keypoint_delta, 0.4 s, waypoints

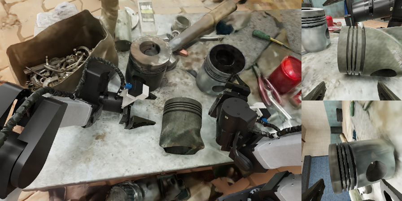R 304 521 347, 26 20 95, -3 98 -20, 87. L 85 582 287, 98 17 -6, -6 0 -100, 82. Camera 634, 12 87 48, 99 -14 0

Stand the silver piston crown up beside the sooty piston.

R515510539467472501473484520 L544517498499482488506484497
